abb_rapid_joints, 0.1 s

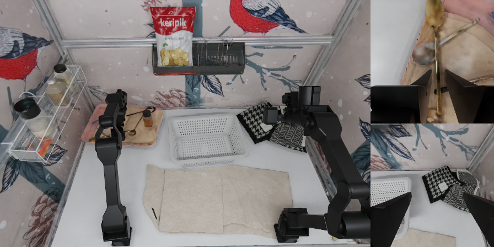R joints 0 71 75 -44 1 0, 356 -309 295, 76 -1 -65, -2 -100 0, 86. L joints 6 141 124 -70 -21 -98, 478 418 38, 0 36 -93, 97 24 9, 21. Camera -199 71 899, 65 -1 -76, -2 -100 0
T_ROB_R: MoveAbsJ [-0.1,71.0,74.7,-44.5,0.6,0.3], vmax, fine, tool0;
T_ROB_R: g_MoveTo 86.0;
T_ROB_L: MoveAbsJ [6.2,141.5,123.9,-70.2,-20.9,-98.3], vmax, fine, tool0;
T_ROB_L: g_MoveTo 21.0;

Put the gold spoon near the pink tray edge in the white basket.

T_ROB_L: MoveAbsJ [6.2,141.5,123.0,-69.2,-20.8,-98.3], vmax, fine, tool0;
T_ROB_L: g_MoveTo 20.2;
